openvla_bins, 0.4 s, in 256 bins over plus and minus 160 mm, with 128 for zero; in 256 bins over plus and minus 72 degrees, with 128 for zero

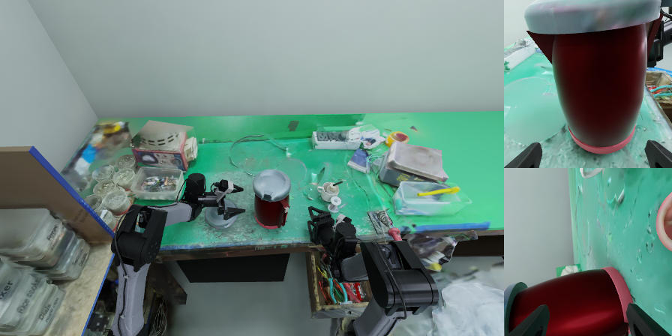R 222 181 890, -33 -49 81, 6 84 54, 70. L -42 123 921, 98 3 19, 10 79 -61, 91. Camera 872, -2 -68 -74

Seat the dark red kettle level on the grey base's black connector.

129 128 128 128 128 128 193 128 128 127 128 128 128 255
